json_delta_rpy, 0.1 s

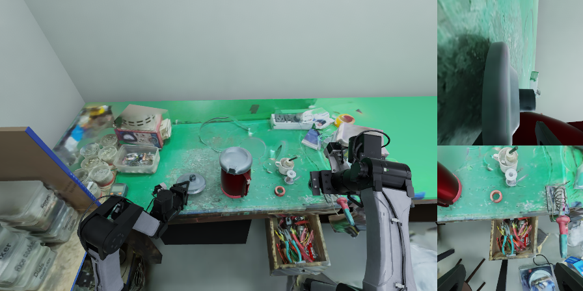R 274 -359 309, 46 -1 -89, -2 -100 0, 92. L 426 123 59, 87 -38 -32, 29 -13 95, 43. Camera -69 -31 872, 68 1 -74, -1 -100 -2

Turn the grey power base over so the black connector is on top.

{"left": {"position": {"x": 2.0, "y": -1.9, "z": 2.4}, "rotation": {"roll": 0.7, "pitch": 2.1, "yaw": -0.5}, "grip": 0.73}}
